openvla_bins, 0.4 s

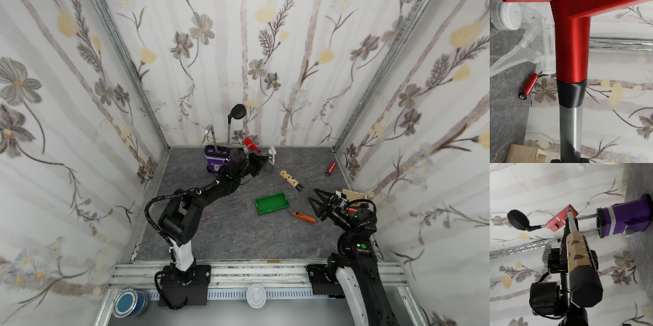R 278 131 726, -62 -60 50, -17 73 66, 54. L 98 -17 851, 77 -35 53, 17 -69 -70, 10. Camera 897, 1 -63 -78

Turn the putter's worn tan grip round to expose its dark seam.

128 128 128 128 128 128 143 133 130 132 124 130 126 0
